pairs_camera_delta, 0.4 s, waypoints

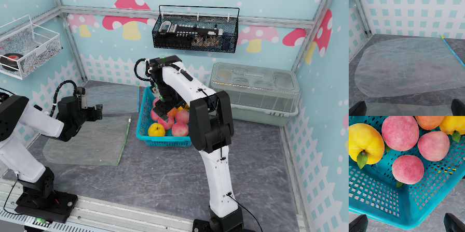R 0 -13 835, 17 53 83, 73 -63 26, 88. L -380 -44 955, 4 -42 90, 100 3 -2, 94. Camera 744, 0 -73 -69

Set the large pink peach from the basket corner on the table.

R: position x=+25 y=+79 z=+124 rotation rx=-0.4 ry=-0.1 rz=+2.2 grip=+6 | L: position x=+0 y=+0 z=+0
